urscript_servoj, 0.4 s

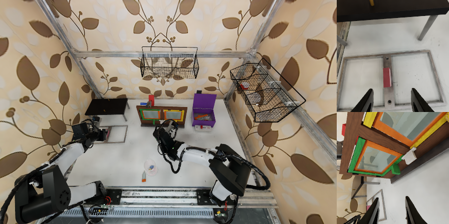R joints 53 96 51 16 30 76, 344 8 139, 86 30 -42, -18 -58 -79, 36. L joints 18 76 38 -7 14 15, 349 381 102, 73 -1 -68, -4 -100 -3, 51. Camera -55 -54 801, 63 0 -78, 0 -100 0
servoj([0.9204, 1.6811, 0.8980, 0.2761, 0.5282, 1.3315]) # right
rq_move(162) # right
servoj([0.3226, 1.3259, 0.6608, -0.1187, 0.2444, 0.2672]) # left
rq_move(123) # left

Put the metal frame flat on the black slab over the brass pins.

servoj([0.9667, 1.5229, 0.8970, 0.0032, 0.4066, 0.9629]) # right
rq_move(58) # right
servoj([0.3239, 1.4268, 0.6336, -0.0244, 0.1938, 0.2018]) # left
rq_move(120) # left
